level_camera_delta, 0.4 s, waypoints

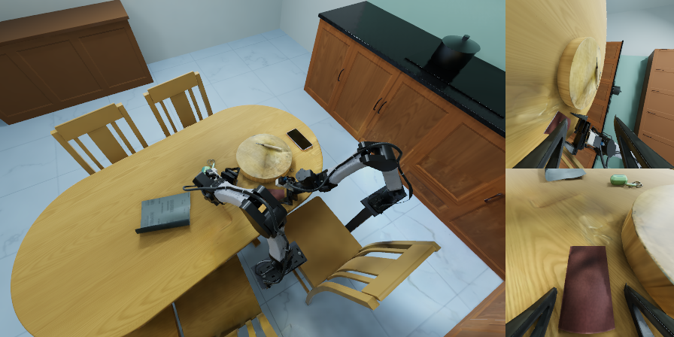R 133 993 502, -82 58 4, 5 0 100, 91. L -70 860 527, 45 42 79, 18 -91 37, 62. Camera 1007, 0 84 55, 100 0 0

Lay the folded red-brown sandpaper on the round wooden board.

R500489498501500500470 L500500500500500500499
